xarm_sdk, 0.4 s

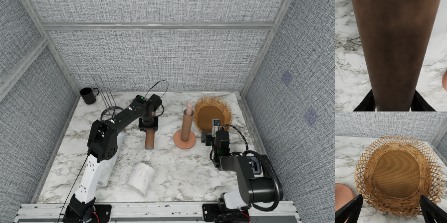R 378 -298 83, 91 -4 -41, -1 -100 6, 91. L 399 46 60, 5 -4 -100, 0 -100 4, 49. Camera -120 -50 882, 62 0 -78, -1 -100 0
right.set_servo_cartesian([378.4, -297.6, 83.3, 171.2, -65.7, 7.4])
right.set_gripper_position(850)
left.set_servo_cartesian([399.2, 45.6, 60.4, 177.9, -3.0, 0.1])
left.set_gripper_position(461)

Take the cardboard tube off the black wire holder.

right.set_servo_cartesian([378.4, -297.6, 83.4, 171.2, -65.8, 7.4])
left.set_servo_cartesian([385.4, 51.2, 31.3, 180.1, 0.8, -0.5])
left.set_gripper_position(428)
